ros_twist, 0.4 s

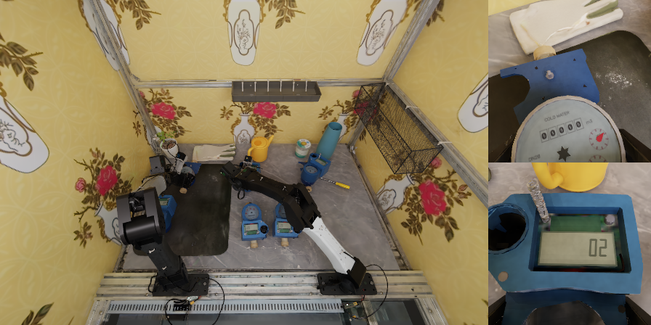R 462 52 52, 67 -20 -71, -26 -96 3, 86. L 444 353 105, 67 -28 -69, -39 -92 0, 78. Camera -138 65 883, 65 1 -76, 0 -100 -1

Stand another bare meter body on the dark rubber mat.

right_twist: {linear: {x: 0.001, y: 0.001, z: 0.001}, angular: {x: 0.00, y: 0.00, z: 0.00}}
right_gripper: {position: 0.071}
left_twist: {linear: {x: -0.002, y: 0.000, z: -0.001}, angular: {x: 0.00, y: 0.00, z: 0.00}}
left_gripper: {position: 0.058}
